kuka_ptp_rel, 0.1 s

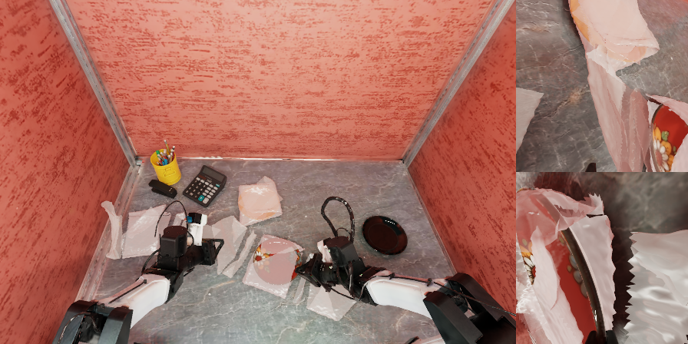R joints 30 88 28 12 -26 66, 258 -77 27, 31 66 -68, -30 -61 -73, 6. L joints -9 79 25 18 28 -21, 324 173 81, 63 -58 -52, -28 -79 54, 15. Camera -64 66 870, 65 -1 -76, 0 -100 2

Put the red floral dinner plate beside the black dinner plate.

R: PTP_REL {A1 -0.09, A2 0.04, A3 -0.04, A4 0.03, A5 -0.08, A6 -0.06}
R: GRIP(0.0)
L: GRIP(0.0)
